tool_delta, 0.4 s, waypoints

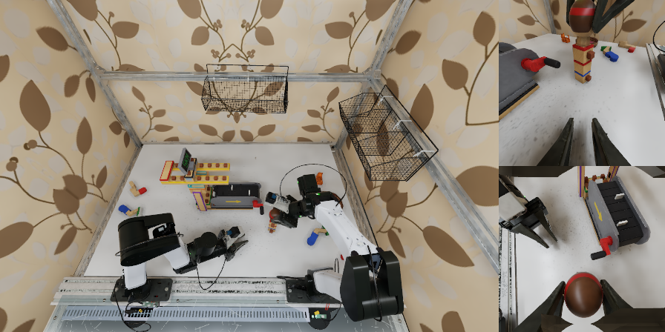R 98 735 349, -62 76 18, 26 -1 96, 50. L -25 823 288, 83 36 43, 45 1 -89, 28. Camera 867, 0 78 63, 100 0 0

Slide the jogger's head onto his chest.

R498499501500499500517 L500500500500500500501
